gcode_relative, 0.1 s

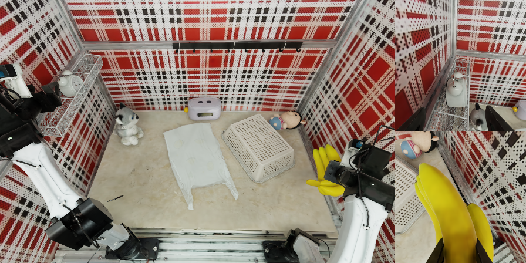R 210 -437 279, 56 -37 -75, -45 -89 10, 32. L 370 535 516, 99 13 -7, 14 -99 4, 75. Camera -104 40 893, 62 2 -78, 2 -100 -1

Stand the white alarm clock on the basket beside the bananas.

T1 G91 G1 X7.4 Y3.4 Z0.2 A-0.1 B0.0 C-0.3 S0.0
T2 G91 G1 X6.6 Y0.9 Z-4.3 A0.0 B0.0 C-0.4 S75.6
